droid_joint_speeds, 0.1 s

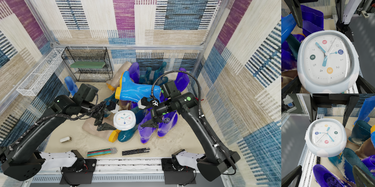R joints 26 69 87 -77 -52 -53, 156 -82 344, -7 85 -53, 100 8 -1, 92. L joints -39 71 87 -69 40 41, 147 49 331, -6 -79 -61, -100 7 1, 90. Camera -133 -68 868, 64 -1 -77, -1 -100 1

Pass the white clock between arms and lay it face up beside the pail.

[0.01, 0.00, 0.00, 0.00, 0.02, 0.02, 0.00, 0.00, 0.01, 0.01, -0.02, 0.01, 0.01, 0.13]
